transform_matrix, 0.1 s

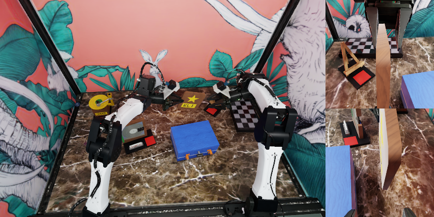R 449 -201 195, 9 89 -45, 100 -6 8, 40. L 457 -59 213, 3 -97 -23, -100 -2 -6, 8. Camera -86 54 827, 63 -3 -78, -6 -100 -1
right matrix: -0.046 0.995 0.085 0.449 0.456 -0.055 0.888 -0.201 0.889 0.080 -0.451 0.195; gripper: 0.040
left matrix: -0.054 -0.998 0.030 0.457 -0.232 -0.016 -0.972 -0.059 0.971 -0.059 -0.231 0.213; gripper: 0.008

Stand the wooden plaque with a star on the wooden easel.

right matrix: -0.036 0.996 0.082 0.448 0.456 -0.057 0.888 -0.200 0.889 0.070 -0.452 0.195; gripper: 0.041
left matrix: -0.072 -0.997 -0.029 0.454 -0.230 0.045 -0.972 -0.070 0.970 -0.064 -0.233 0.199; gripper: 0.000
